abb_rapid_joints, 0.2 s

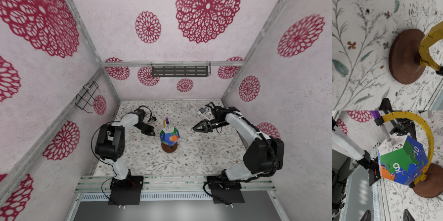R joints 4 94 77 -82 -72 -49, 254 -121 244, -13 94 -31, 66 -15 -73, 36. L joints -9 107 71 -57 39 21, 299 151 79, -13 -61 -79, -45 -67 59, 0. Camera -56 59 799, 64 0 -77, 0 -100 0
T_ROB_R: MoveAbsJ [4.3,93.8,76.7,-81.8,-72.4,-48.7], vmax, fine, tool0;
T_ROB_R: g_MoveTo 36.1;
T_ROB_L: MoveAbsJ [-9.2,106.9,71.0,-57.1,38.7,21.2], vmax, fine, tool0;
T_ROB_L: g_MoveTo 0.0;

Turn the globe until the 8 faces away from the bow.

T_ROB_R: g_MoveTo 36.0;
T_ROB_L: MoveAbsJ [-11.2,112.9,69.5,-54.7,41.3,21.4], vmax, fine, tool0;
